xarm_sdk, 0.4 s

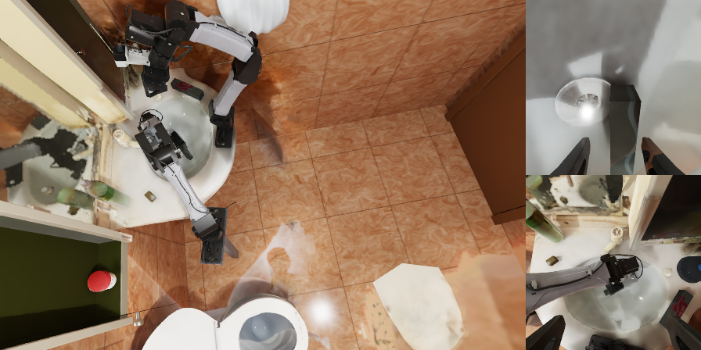R 192 -183 348, 58 14 -81, 22 -97 -1, 92. L 214 -167 -107, -28 -11 -95, -70 -66 28, 50. Camera -188 382 1058, 2 -35 -94, -100 -4 0
right.set_servo_cartesian([191.8, -183.3, 347.8, -179.4, -36.3, 12.6])
right.set_gripper_position(848)
left.set_servo_cartesian([214.0, -167.1, -106.7, 163.8, 6.2, -48.5])
left.set_gripper_position(459)

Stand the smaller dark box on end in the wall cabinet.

right.set_servo_cartesian([191.5, -183.2, 347.8, -179.4, -36.3, 12.6])
right.set_gripper_position(846)
left.set_servo_cartesian([206.8, -169.5, -122.0, 164.7, 5.5, -48.6])
left.set_gripper_position(345)
